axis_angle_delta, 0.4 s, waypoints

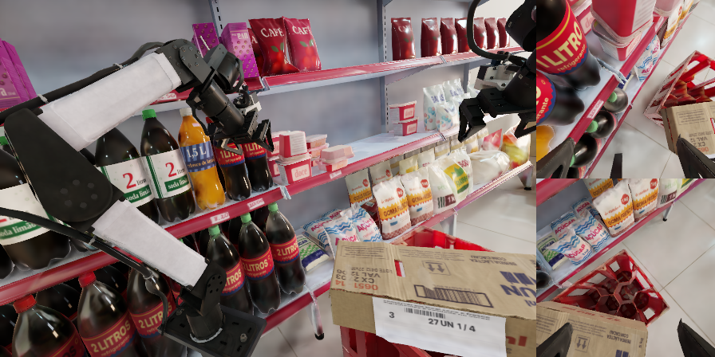R 382 -215 691, 59 21 -78, 27 -96 -6, 92. L 250 262 735, 64 -6 -76, -7 -100 3, 92. Camera -210 -28 813, 83 48 -28, 45 -88 -19

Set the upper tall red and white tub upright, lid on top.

right position: 2.8 6.7 -0.9; rotation: 0.38 -0.71 0.60 7.8
left position: 0.0 0.0 0.5; rotation: -0.28 -0.90 -0.34 1.5
